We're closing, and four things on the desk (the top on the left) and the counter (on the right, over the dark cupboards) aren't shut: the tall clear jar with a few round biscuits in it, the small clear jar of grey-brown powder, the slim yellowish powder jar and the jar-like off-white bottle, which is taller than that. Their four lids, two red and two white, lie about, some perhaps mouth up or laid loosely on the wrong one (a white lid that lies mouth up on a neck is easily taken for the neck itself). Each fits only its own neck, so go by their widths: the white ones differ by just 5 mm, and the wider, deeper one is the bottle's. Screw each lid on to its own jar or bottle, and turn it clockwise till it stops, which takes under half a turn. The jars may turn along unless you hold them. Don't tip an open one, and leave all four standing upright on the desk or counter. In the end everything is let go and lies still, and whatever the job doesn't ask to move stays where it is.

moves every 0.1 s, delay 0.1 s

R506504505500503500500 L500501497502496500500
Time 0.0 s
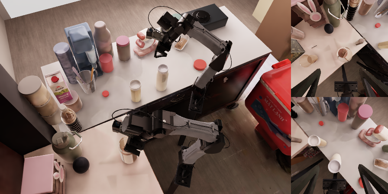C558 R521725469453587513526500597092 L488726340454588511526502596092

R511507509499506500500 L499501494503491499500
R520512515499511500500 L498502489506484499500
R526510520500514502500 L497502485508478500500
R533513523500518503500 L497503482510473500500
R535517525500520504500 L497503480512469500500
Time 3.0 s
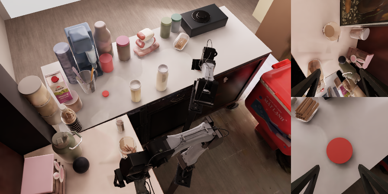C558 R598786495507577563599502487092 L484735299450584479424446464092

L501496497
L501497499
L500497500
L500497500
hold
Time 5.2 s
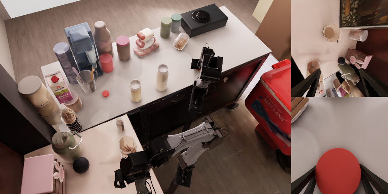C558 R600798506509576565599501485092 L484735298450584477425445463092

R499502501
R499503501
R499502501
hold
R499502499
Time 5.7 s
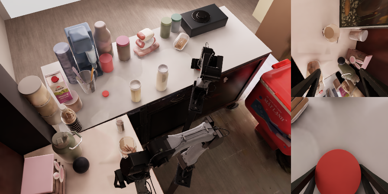C558 R600798507509576564599501485092 L484735298450583477425445463092

R499502499
R499502498
R499502498
R499502498
R500502498
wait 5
R500501499499499500495
R500501499500499500495
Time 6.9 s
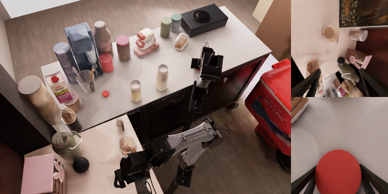C558 R600798507509576564599501485091 L484735298450583477425445464092

R500501499500499500492
R499501499499499500493
R499499499499500500492
R500495500500500500495
R500487500500500500495
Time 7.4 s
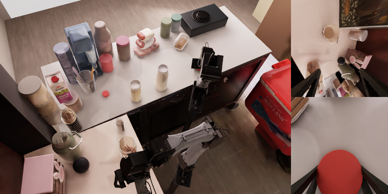C558 R600798507508577563599501485085 L484735298450583477425445464092

R501479501501500500506
R498471504504499499500
R495464510507498499500
R488451513510495499500
R482438515512493499500
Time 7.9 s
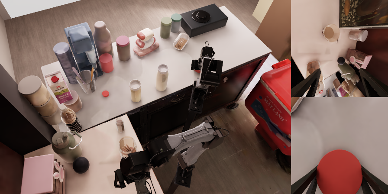C558 R597796500506583555599502488085 L484735298450583477425445464092

R471427510515489499500
R463421504516486500500
R457420496516484502500
R456421492516483503500
R455424485516481505500
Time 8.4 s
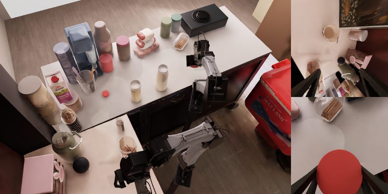C558 R582775495492581558599502512085 L484735298450583477425445464092

R455426480515480507500
R455428475515477509500
R454430471514475511500
R455433464512472512500
R455435459510470514500
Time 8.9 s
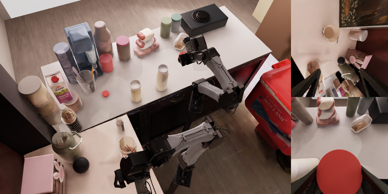C558 R562754482465574557587504549085 L484735298450583477425445464092

R456437455507468515500
R458439451505466515500
R459442447502464515500
R459447443500463513500
R461451439498463512500
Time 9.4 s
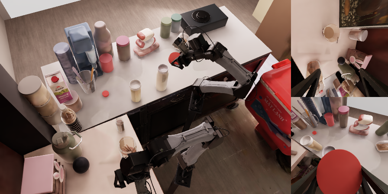C558 R545735461433567532550508586085 L484735298450583477425445464092

R463452437497463511500
R465454436497466510500
R466454434496466510500
R467456433496469510500
R469457432496471510500
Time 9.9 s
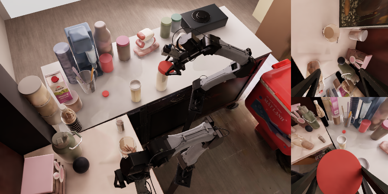C558 R529723434425565490497512599085 L484735298450583477425445464092

R471459430496474510500
R472461430496476510500
R473465429497479510500
R473469430497481509500
R474472431498484510500
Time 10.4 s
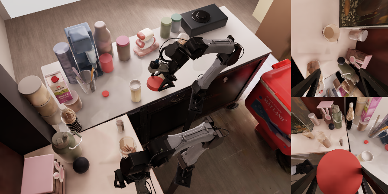C558 R515718404434564461459512590085 L484735298450583477425445464092

R473474431498487510500
R473484432499489509500
R471491435500492508500
R472504441502494506500
R472512444503495505500
